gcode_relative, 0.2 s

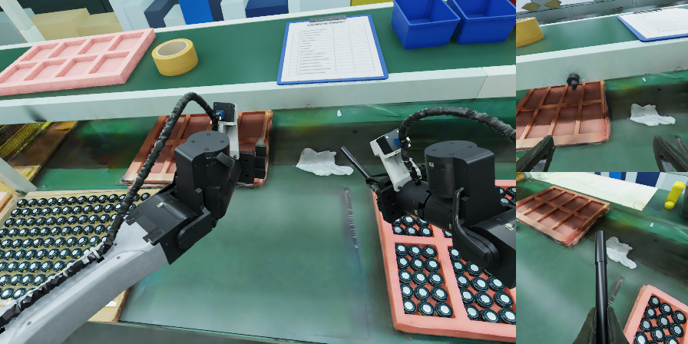R 364 -111 249, 73 47 -50, 55 -83 3, 12. L 399 156 327, 97 -1 -25, -4 -99 -11, 93. Camera -1 5 708, 63 19 -75, 12 -98 -15

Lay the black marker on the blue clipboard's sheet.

T1 G91 G1 X0.0 Y-5.6 Z18.4 A0.7 B-1.1 C-1.5 S10.0
T2 G91 G1 X-8.5 Y12.2 Z0.2 A-0.5 B0.0 C-0.4 S92.8
